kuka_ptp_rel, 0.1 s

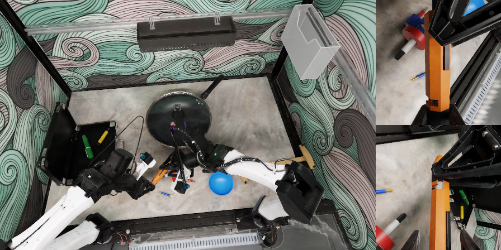R joints 48 83 50 -10 -39 -98, 177 43 170, -6 84 -54, 31 53 79, 42. L joints -39 55 43 -51 25 -3, 129 109 152, 7 -59 -81, -68 -62 39, 22. Camera -116 -31 968, 52 -2 -86, -9 -100 -3

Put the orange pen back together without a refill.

R: PTP_REL {A1 0.38, A2 0.46, A3 0.00, A4 0.65, A5 0.29, A6 0.57}
R: GRIP(42.2)
L: GRIP(0.0)
